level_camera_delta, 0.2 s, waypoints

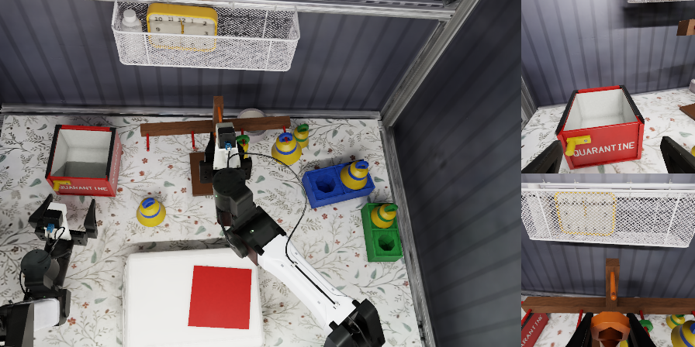R 18 851 479, -14 14 98, 99 0 14, 32. L -314 1047 396, 8 0 100, 99 7 -8, 92. Camera 1205, 11 90 43, 99 -12 0

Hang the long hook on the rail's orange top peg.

R502500508499501500468 L500500500500500500501
